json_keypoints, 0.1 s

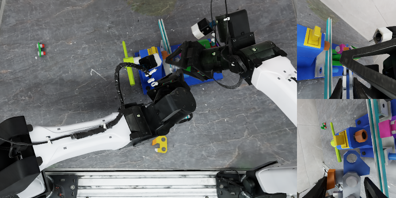R 318 -80 178, 21 73 -65, -4 -66 -75, 60. L 289 -80 174, 85 -31 -43, 5 -75 66, 18. Camera 3 6 815, 32 -1 -95, -1 -100 1
{"right": {"points": [293.4, -167.5, 256.7, 320.1, -53.7, 208.4, 316.6, -106.4, 148.4]}, "left": {"points": [186.7, -42.1, 225.1, 289.5, -93.9, 186.5, 287.6, -65.5, 161.7]}}

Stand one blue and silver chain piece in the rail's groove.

{"right": {"points": [286.4, -187.7, 275.3, 313.0, -73.9, 226.8, 310.0, -127.0, 166.8]}, "left": {"points": [186.5, -42.4, 225.0, 288.9, -87.5, 180.5, 287.9, -72.5, 167.4]}}
